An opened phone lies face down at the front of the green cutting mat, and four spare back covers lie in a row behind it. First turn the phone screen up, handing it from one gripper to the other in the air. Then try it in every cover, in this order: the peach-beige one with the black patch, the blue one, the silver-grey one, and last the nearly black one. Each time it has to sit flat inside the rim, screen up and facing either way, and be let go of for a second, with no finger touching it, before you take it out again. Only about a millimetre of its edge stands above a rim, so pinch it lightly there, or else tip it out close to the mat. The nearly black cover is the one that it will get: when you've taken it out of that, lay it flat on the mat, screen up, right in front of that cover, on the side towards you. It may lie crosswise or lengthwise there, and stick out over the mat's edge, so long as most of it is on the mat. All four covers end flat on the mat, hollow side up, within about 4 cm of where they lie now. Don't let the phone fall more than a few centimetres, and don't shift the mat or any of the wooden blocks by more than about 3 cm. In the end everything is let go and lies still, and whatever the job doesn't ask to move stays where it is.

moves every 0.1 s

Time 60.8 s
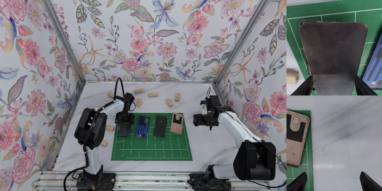C551 R593696355500595530600500500086 L474712362503600501600498491071

L500505503501504500500
L501498503502504500500
L500492504503503499500
L501490505504503499500
L501490505504502499500
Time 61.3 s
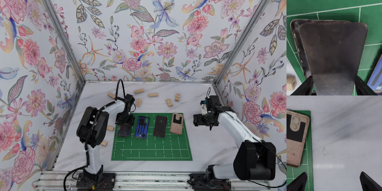C551 R593696355500595530600500500086 L474715362502600499599498490071

L502490505504502499500
L501490505504502499500
L501490505504501499500
L501490504503501499500
L501491504503500499500
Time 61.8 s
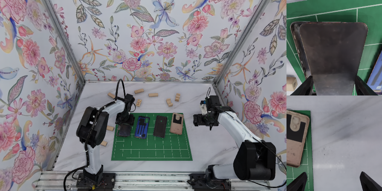C551 R593696355500595530600500500086 L474715362502600500599498488071

L501492503
L500494503
L500497502
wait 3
L497500501
L494501501499501501500
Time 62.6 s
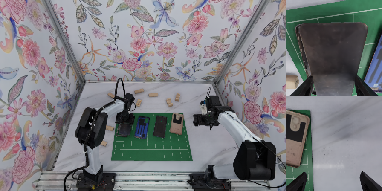C551 R593696355500595530600500500086 L474713363503600503599497487071

L491502500
L488503500
L487504499
L488504498498501501500
L491504497
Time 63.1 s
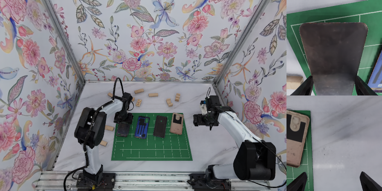C551 R593696355500595530600500500086 L472713364503600503599497486071

L493504496
L495504496
L495504496
L495504496
L495504496
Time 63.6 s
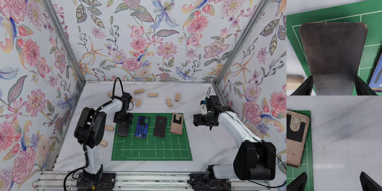C551 R593696355500595530600500500086 L471713364503600502599497485071

L496504495
L497504495
L498504495
L498503497
L499502498
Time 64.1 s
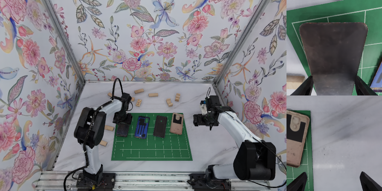C551 R593696355500595530600500500086 L470713363502600501599498486071

hold
hold
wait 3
L500503500499500501500
L499506499
L499509498497500501500
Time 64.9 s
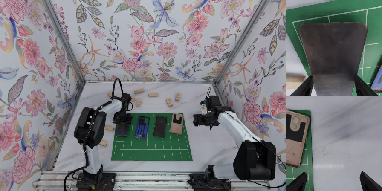C551 R593696355500595530600500500086 L470714363502600501599498486071

L500509498497500501500
L500508499
L500508499
L500508499
L500508499
L500506499
L501503500
